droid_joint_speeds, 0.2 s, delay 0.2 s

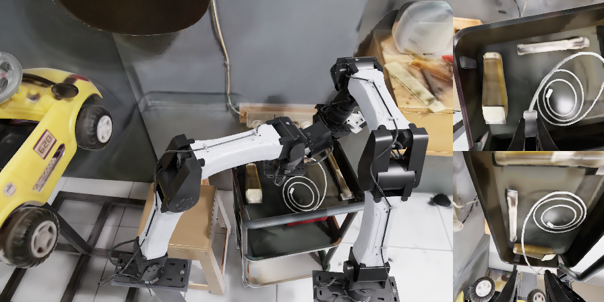R joints 7 111 109 -88 -18 78, 352 -172 178, -5 31 -95, -95 -32 -6, 30. L joints -60 117 106 -70 -21 -64, 272 -69 136, 39 6 -92, 10 -99 -2, 13. Camera -247 -16 887, 60 11 -79, 10 -99 -6

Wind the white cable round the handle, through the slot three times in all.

[-0.01, 0.09, 0.07, -0.01, -0.05, 0.06, 0.69, 0.00, 0.00, 0.00, 0.00, -0.01, 0.00, 1.00]
